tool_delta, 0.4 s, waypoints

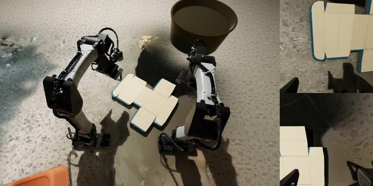R 261 668 424, 12 98 18, 83 1 -56, 89. L -143 657 482, 25 97 6, 82 -17 -55, 90. Camera 842, 0 87 50, 100 0 0

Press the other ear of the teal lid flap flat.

done
